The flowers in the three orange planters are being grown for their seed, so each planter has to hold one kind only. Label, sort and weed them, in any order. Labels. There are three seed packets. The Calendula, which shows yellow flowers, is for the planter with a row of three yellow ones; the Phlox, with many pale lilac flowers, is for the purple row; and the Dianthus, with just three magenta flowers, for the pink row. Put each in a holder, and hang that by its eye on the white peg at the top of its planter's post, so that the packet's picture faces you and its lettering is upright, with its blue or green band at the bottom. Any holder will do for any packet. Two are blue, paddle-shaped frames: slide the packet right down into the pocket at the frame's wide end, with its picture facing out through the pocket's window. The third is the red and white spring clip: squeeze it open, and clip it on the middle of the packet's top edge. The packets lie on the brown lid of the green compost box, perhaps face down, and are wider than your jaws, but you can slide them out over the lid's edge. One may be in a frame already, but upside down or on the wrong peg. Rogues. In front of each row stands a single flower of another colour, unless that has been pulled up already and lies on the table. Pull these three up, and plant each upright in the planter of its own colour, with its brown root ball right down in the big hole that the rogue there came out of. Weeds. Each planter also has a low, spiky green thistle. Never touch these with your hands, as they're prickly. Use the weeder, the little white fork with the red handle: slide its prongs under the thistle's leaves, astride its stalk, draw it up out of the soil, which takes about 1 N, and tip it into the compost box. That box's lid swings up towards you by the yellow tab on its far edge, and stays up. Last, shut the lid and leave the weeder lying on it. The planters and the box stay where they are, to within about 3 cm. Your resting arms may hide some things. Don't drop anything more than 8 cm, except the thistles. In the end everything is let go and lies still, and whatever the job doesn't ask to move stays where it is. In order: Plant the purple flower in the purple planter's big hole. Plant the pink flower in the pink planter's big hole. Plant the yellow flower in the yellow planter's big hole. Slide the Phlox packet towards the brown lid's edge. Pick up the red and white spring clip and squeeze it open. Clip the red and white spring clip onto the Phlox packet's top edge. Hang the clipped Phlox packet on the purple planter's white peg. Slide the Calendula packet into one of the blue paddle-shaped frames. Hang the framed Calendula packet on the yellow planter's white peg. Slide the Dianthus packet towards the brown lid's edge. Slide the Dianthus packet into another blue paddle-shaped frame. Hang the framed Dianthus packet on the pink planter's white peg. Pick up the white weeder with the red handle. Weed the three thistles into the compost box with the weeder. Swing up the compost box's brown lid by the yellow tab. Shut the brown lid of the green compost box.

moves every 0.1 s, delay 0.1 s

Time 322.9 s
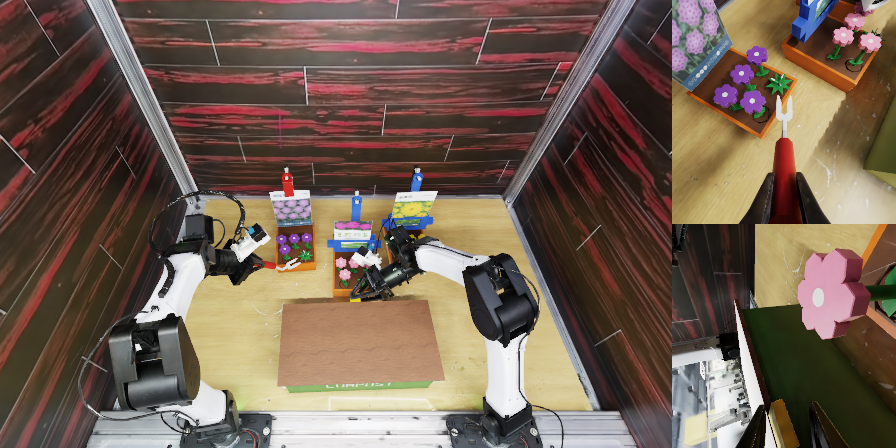C551 R515704349414538466534592519033 L456691369557571542557503418018

L498496505
R500502500 L499499502
R501502500
hold
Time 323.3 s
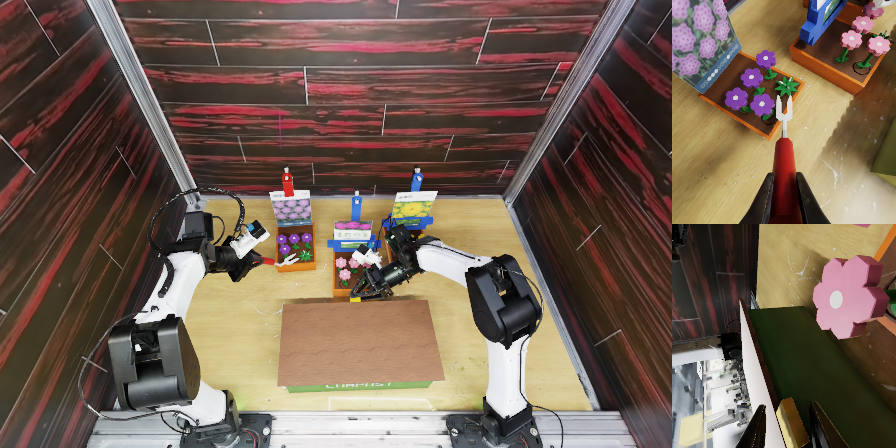C551 R515703349414538466533592520033 L455691370556571544558505419018

hold
hold
R500495501504500501500 L501506503498501500490
R499489502507500503500 L501514505495501499490
R500478501513499505500 L501517507494501499490
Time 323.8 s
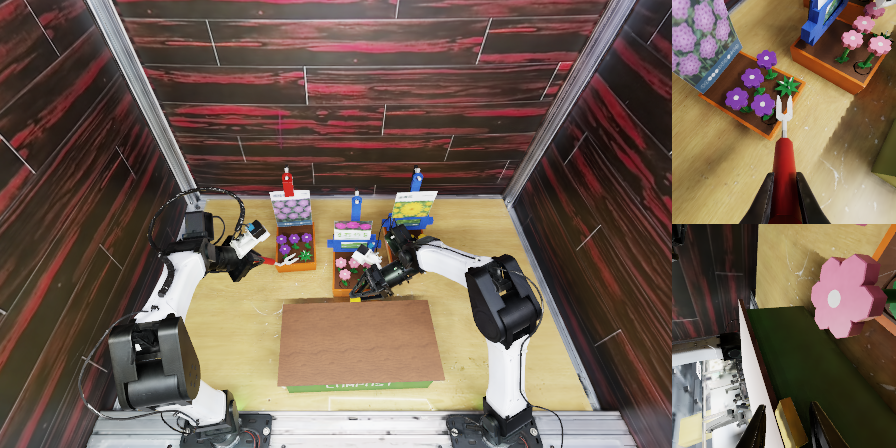C551 R516703349414539467533592521033 L456691371556571544558505419018

R500468501517498506500 L501518505494501499490
R500462497520497507500 L501511502496501500490
R500455494521496509500 L502504501
R500452490522495510500 L505501504500502500490
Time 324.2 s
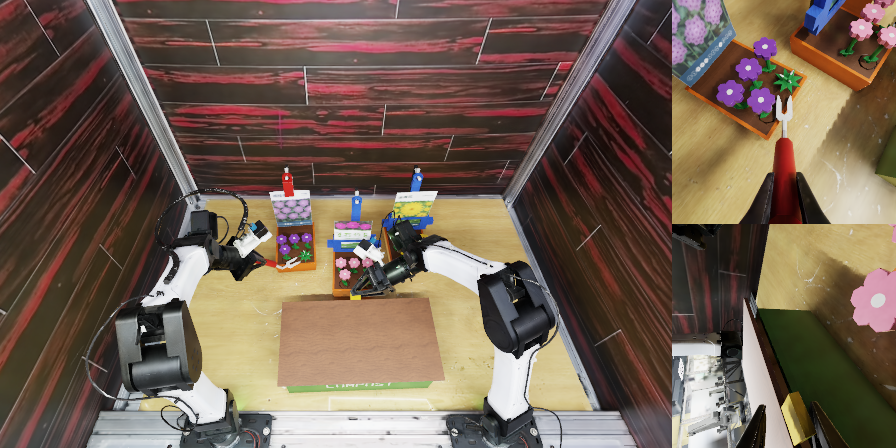C551 R516695348413541472531588536033 L456696373556573539557500418018

R500451487522495510500 L509501506500503500490
R500453483523494509500 L512503509499504500490
R501455480523494509500 L513504510499504500490
R501457477523493508500 L512504510499504500490
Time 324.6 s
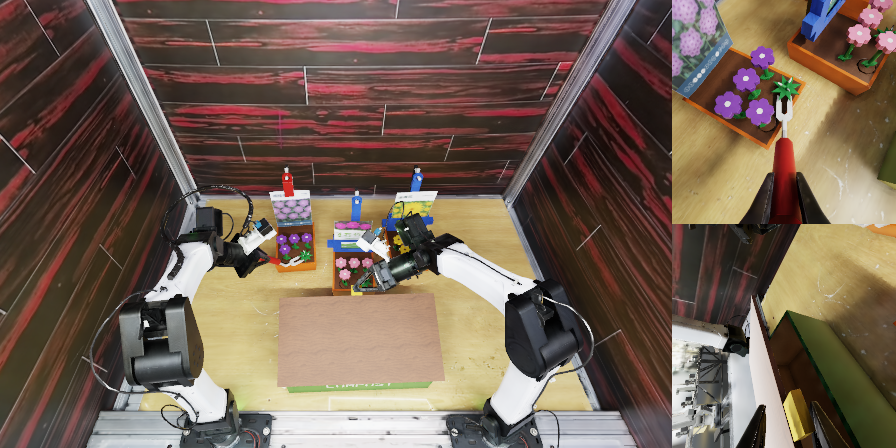C551 R517684345412542478525581553033 L459696375557573538555501416018

R501459475522493507500 L511503509499504500490
R501462472522492506500 L511503509499504500490
R501464470523492505500 L512503509499504500490
R501466468523492504500 L509503506499503500490
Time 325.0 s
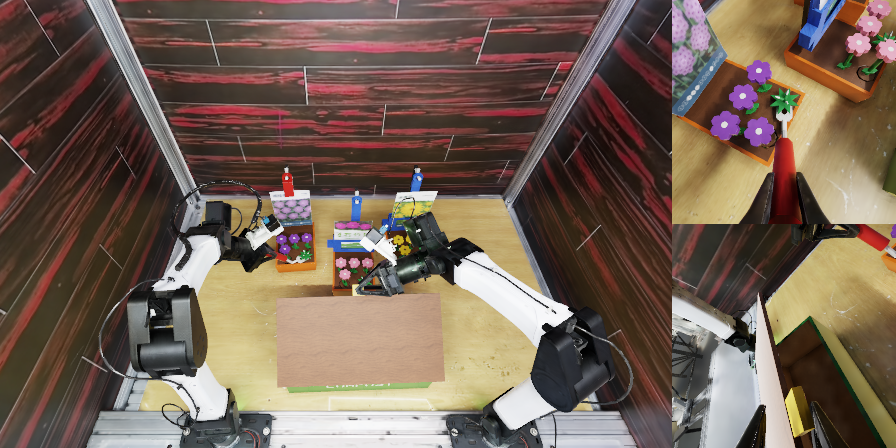C551 R517671337411543484518565574033 L463696379559573535550501414018

R501469466523492503500 L505503503
R502472465523493502500 L501503500
R502475464523493502500 L500502500
R502478464524494501500 L500498498500500500490
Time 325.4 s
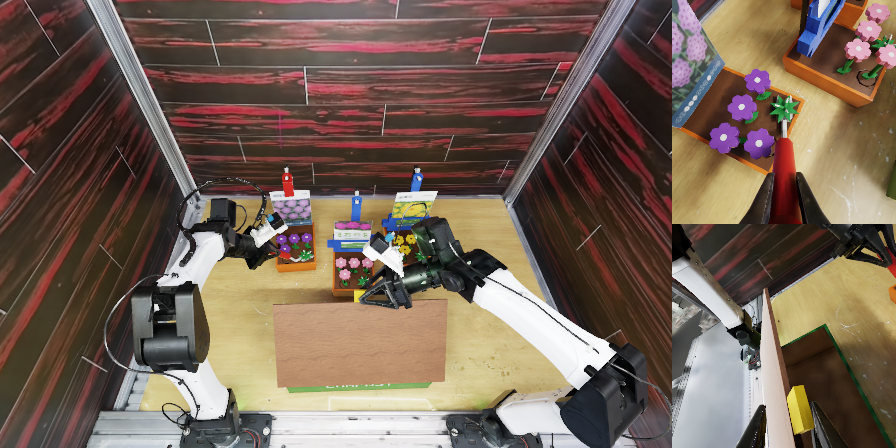C551 R518663328411545489513547587033 L465696380560573534549501413018

R502481464524494500500 L500494497502500500490
R502485465524495499500 L500486495504500500490
R502488466524496498500 L499478493506500500490
R502491467524498498500 L499470491508500500490
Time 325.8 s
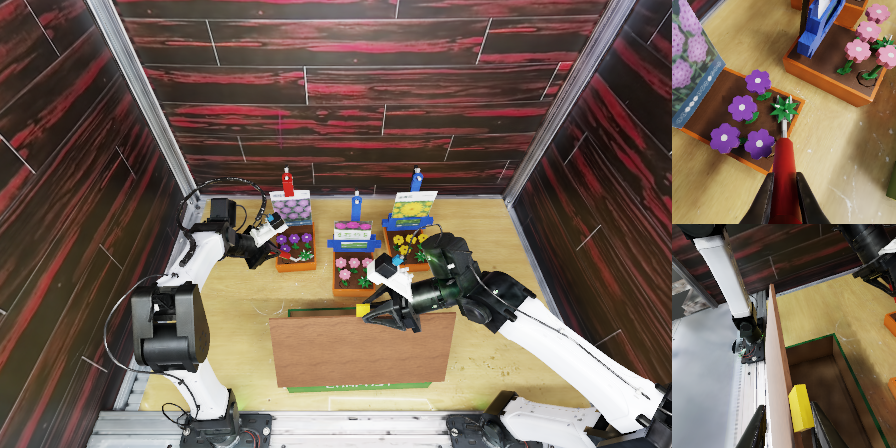C551 R519656314412547497507521598033 L465695380560572535549502413018

R502493469525499497500 L499467490510500500490
R501495467523499498500 L499468489510500500490
R501497469521498498500 L499472488508500500490
R500499480515499499500 L499483490505500500490
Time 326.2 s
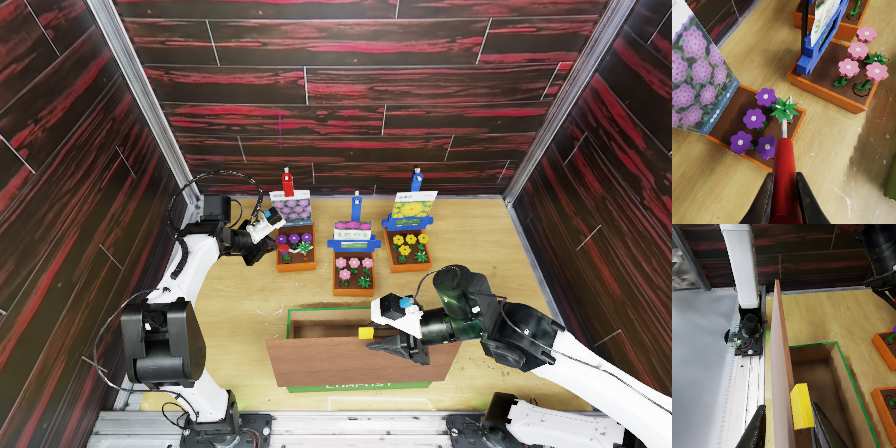C551 R519653302412548503503499600033 L465685378559569542549511414018

R499500485512499499500 L497491492502500497490
R498501487509499500500 L495497493500500496490
R498501485508498500500 L495498494499501494490
R498501486507498500500 L496498494499501493490
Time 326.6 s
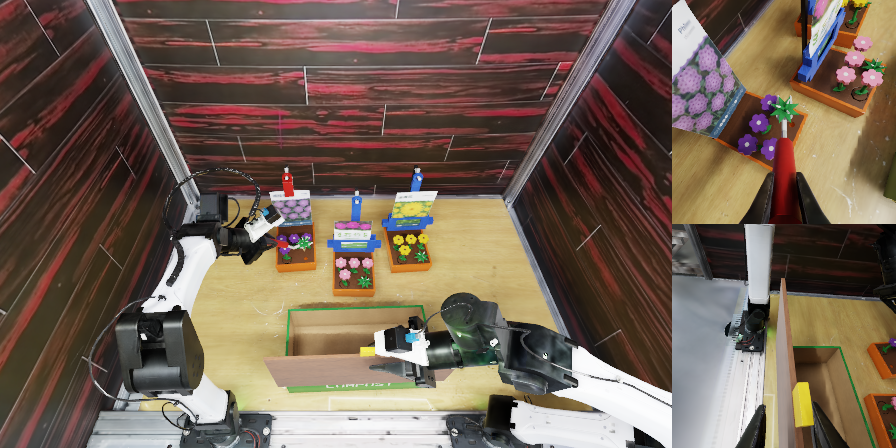C551 R520653294413548505499488599033 L464682378560567544549513414018

R497500491506498500500 L497498493499502493490
R497500493506499500500 L497499493499502492490
R497500495506500500500 L496499494498502490490
R497500494506500501500 L495500494498503489490
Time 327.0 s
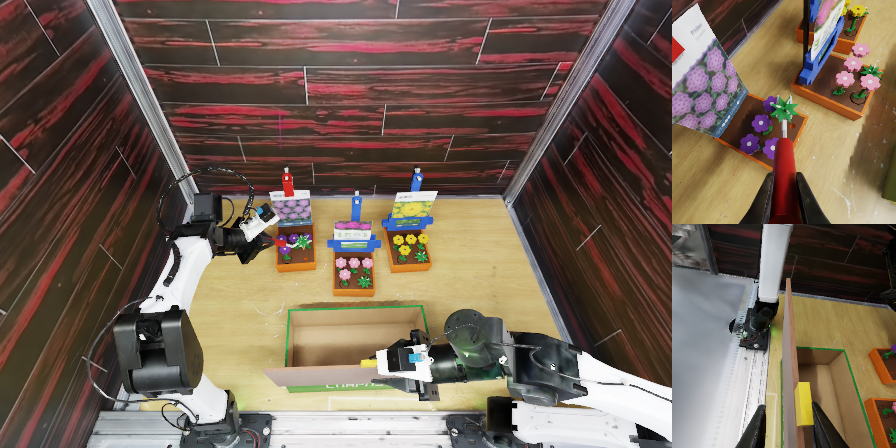C551 R520653288413549505495482598033 L463680378563563545551511414018

R496500498504500501500 L497502494498503491490
R496499501503501501500 L497502494497503489490
R495499504 L497500494497504487490
R495498504 L496499495497503487490
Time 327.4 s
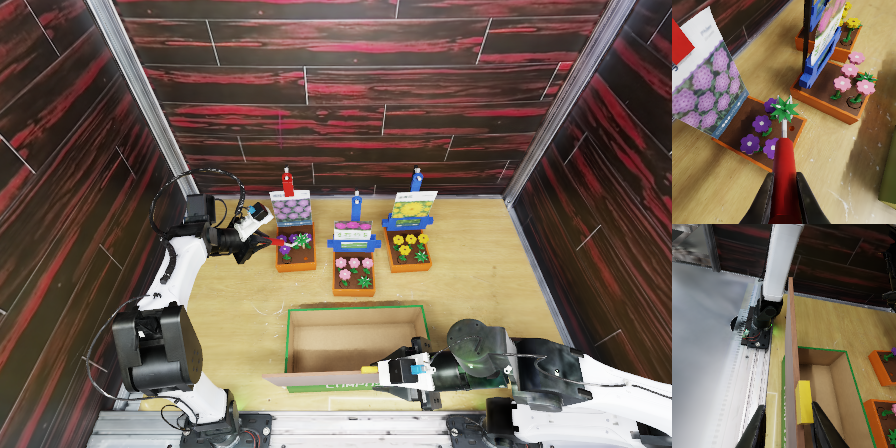C551 R520654287413549505494480598033 L461680378567560544551506414018

R495498504 L498499495498503490490
R495498503 L502496495500503493490
R495498503 L503495495501503495490
R495498502 L501496496500502496490
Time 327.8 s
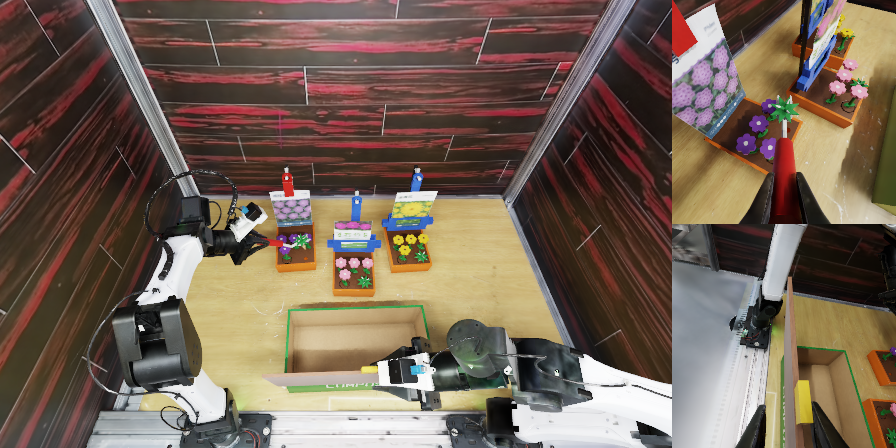C551 R520654287413549506495479598033 L460681378571556542550501414018

R496498502 L501497496500502496490
R498498501 L500498496500502497490
L500499497
hold
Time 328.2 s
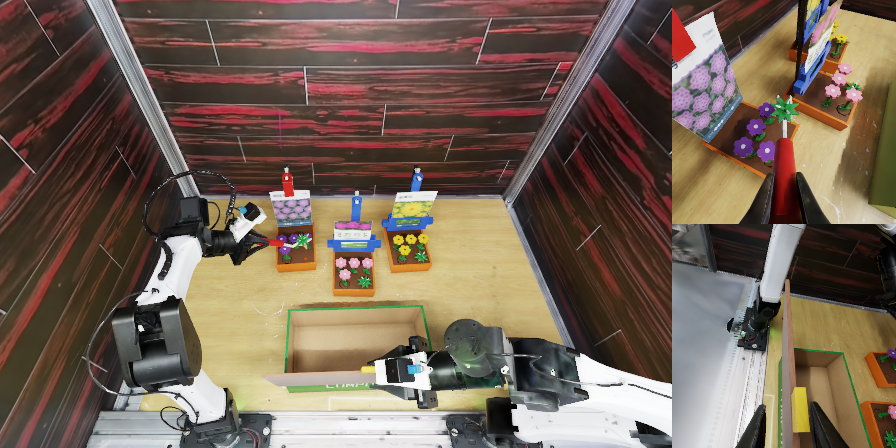C551 R519653288412548506495478598033 L460680377574554541549500413018

hold
hold
hold
hold
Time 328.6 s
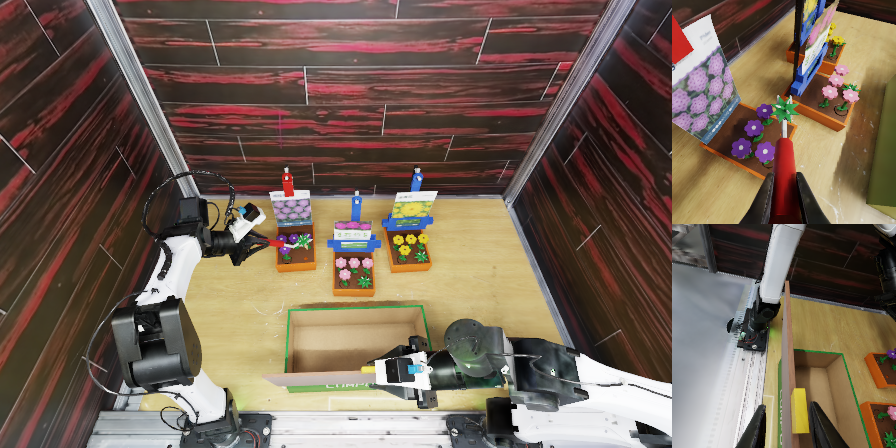C551 R519653288412548506495478597033 L461680377574553541548500412018

hold
L506498490499504499490
L512495479498509499490
L520488470498514497490
L526480464499517496490
L526476466500516496490
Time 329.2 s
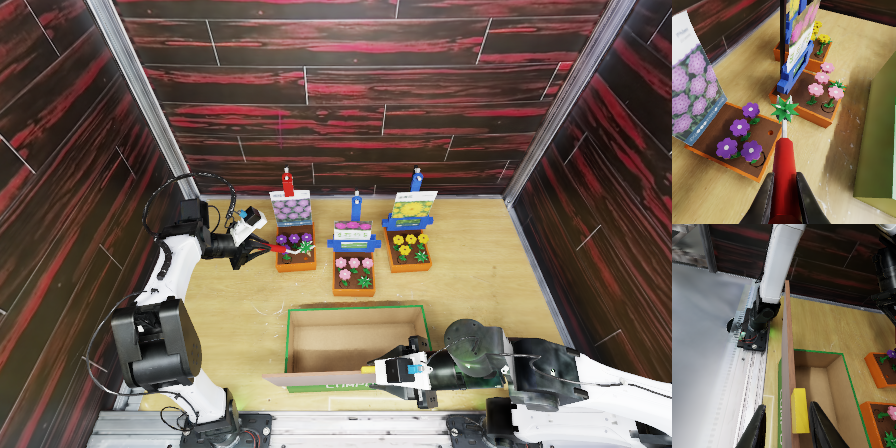C551 R519653288412548506495478597033 L463679371578553533541496409018

L531475463500517495490
L534473461500517495490
L533473461501517495490
L533474459502517496490
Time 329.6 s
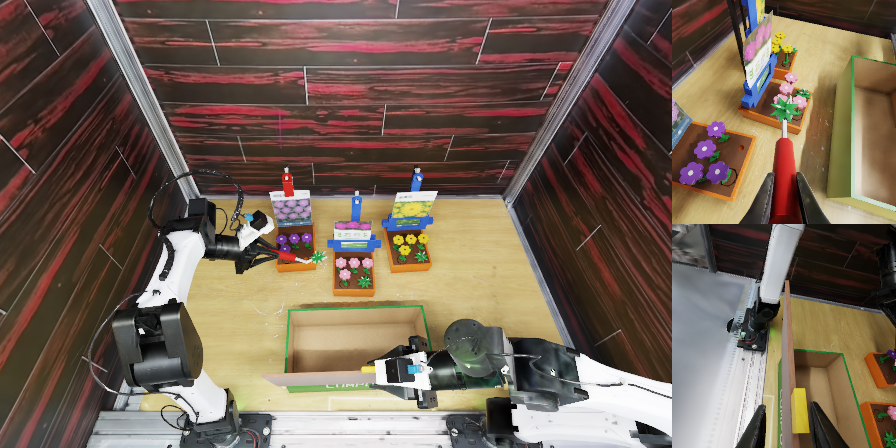C551 R519653288412548506495478597033 L471674362584550519525494403018

L533477457502517497490
L531481458501517497490
L529487455501518500490
L526494454502518502490
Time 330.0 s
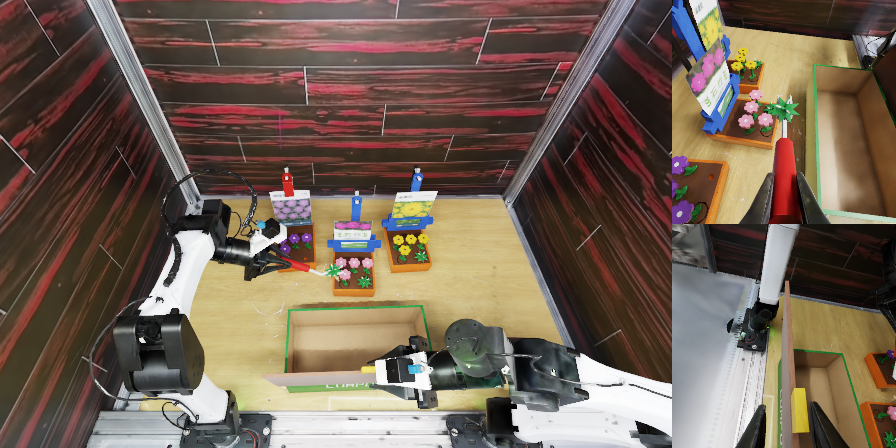C551 R519653288412548506495478597033 L479670353587548507510495401018

L522497457502516504490
L522505459505517505490
L521515462507517507490
L517522470504511512490
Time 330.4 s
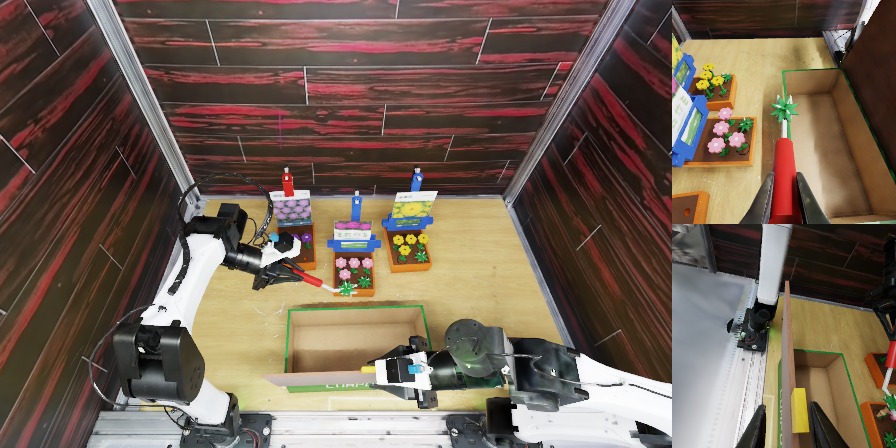C551 R519653288412548506495478597033 L487669343587549494493500400018

L512521479501503516490
L508515487502495521490
L506511490502490524490
L506509491503487526490
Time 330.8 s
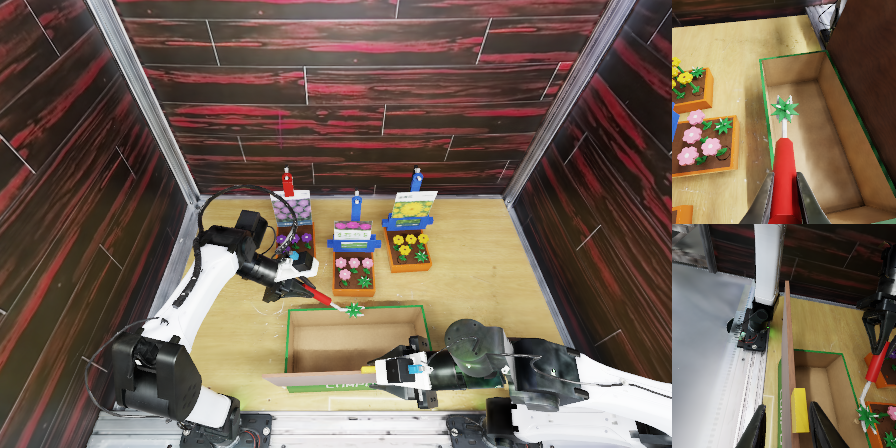C551 R519653288412548506495478597033 L493673336579560489486501401018

L504508492503485527490
L504508493504484528490
L503507495505483528490
L503503497508483528490
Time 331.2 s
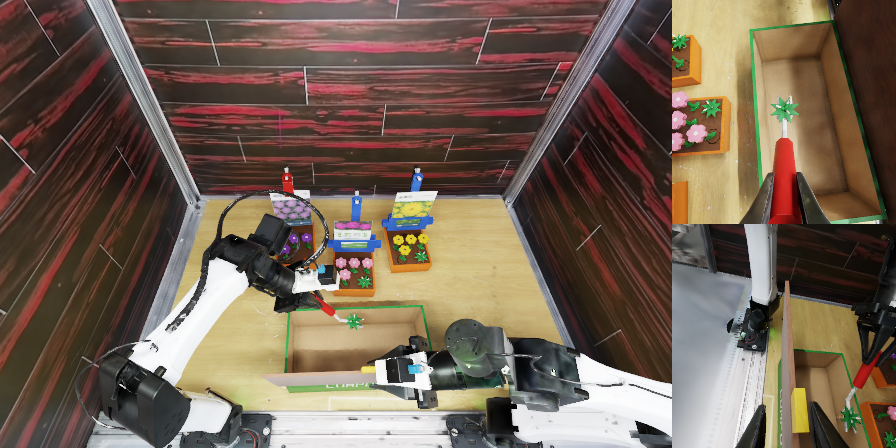C551 R519653288412548506495478597033 L498676329560580496492501400018

L503500498510482527490
L503501497510482527490
L503503497510482528490
L509507498509485526490
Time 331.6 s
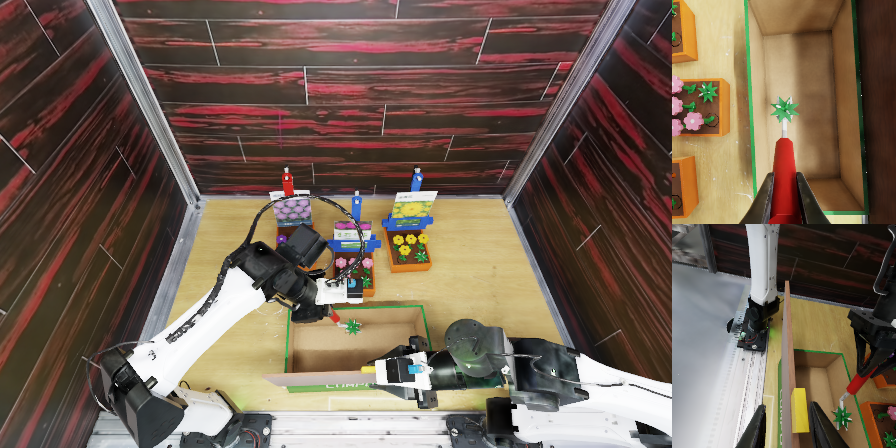C551 R519653288412548506495478597033 L502675326543590506498507400018

L512507498509488523490
L512505499509491519490
L506502501509492514490
L504501502509493512490
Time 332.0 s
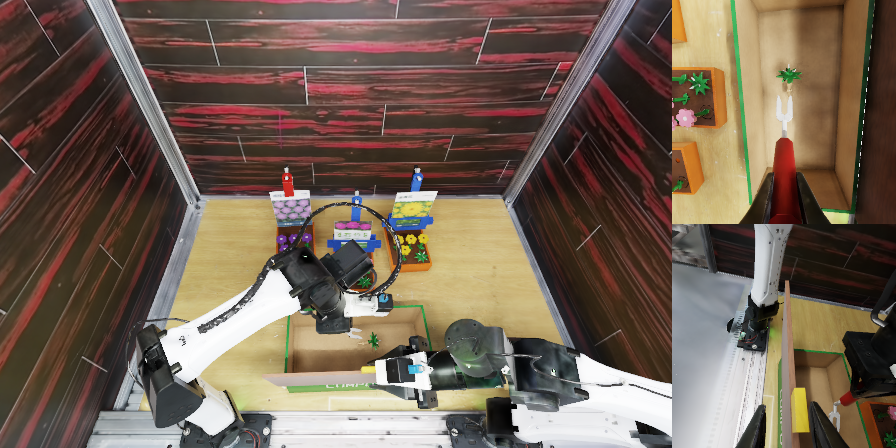C551 R519653288412548506495478597033 L510677322523597511500512401018

L503501503508494510490
L505501503507495509490
L504501503506495508490
L502501502506496508490
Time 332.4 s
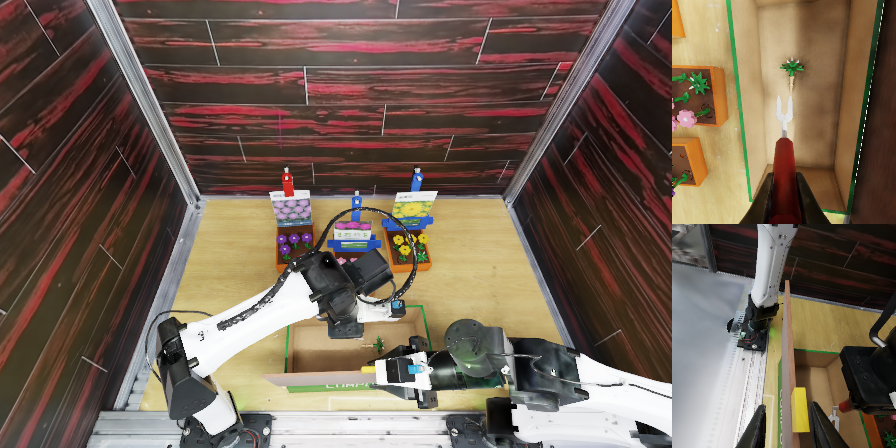C551 R519653288412548506495478597033 L513678321516598514501514401018

L502500502506496507490
L502500501507497507490
L502500502507497507490
L500500503506497506490
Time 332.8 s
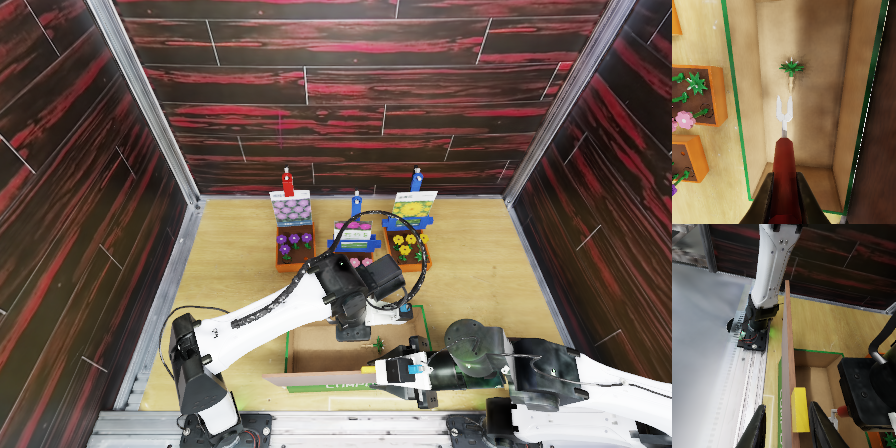C551 R519653288412548506495478597033 L515679320511598516502516401018

L498499504506497505490
L496498505505497504490
L496497504505498503490
L497497504505498503490
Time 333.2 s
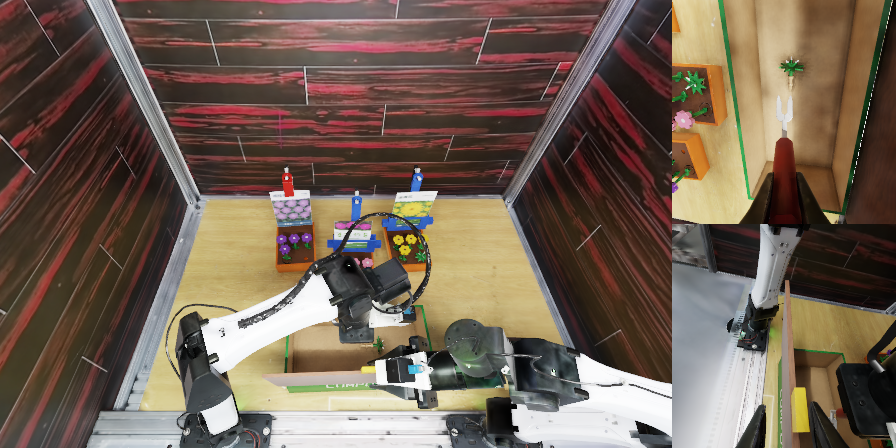C551 R519653288412548506495478597033 L516680320509598516502516401018

L496498504505498503490
L497498504505499502490
L498499503504499501490
L498499502
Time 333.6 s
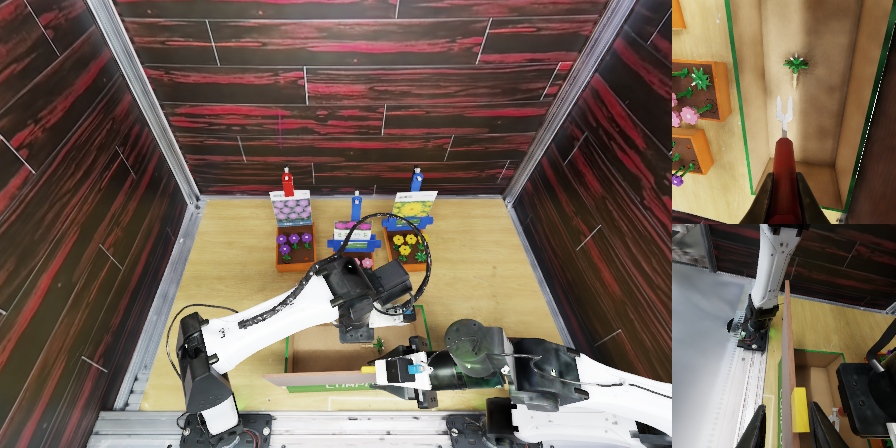C551 R519653288412548506495478597033 L516679320507598520503520402018

hold
hold
hold
hold
